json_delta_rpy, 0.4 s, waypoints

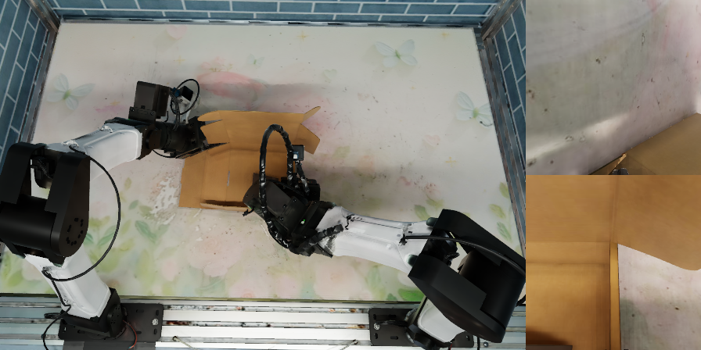R 296 -55 48, 76 -5 -65, -4 -100 4, 7. L 389 122 32, 25 -68 -69, 0 -71 70, 0. Camera 0 9 839, 36 0 -93, 2 -100 0

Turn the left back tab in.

{"right": {"position": {"x": 0.0, "y": 0.4, "z": 0.0}, "rotation": {"roll": 0.2, "pitch": 0.0, "yaw": 0.0}, "grip": 0.02}, "left": {"position": {"x": -18.4, "y": -3.0, "z": 5.5}, "rotation": {"roll": -1.1, "pitch": -9.9, "yaw": 9.0}}}
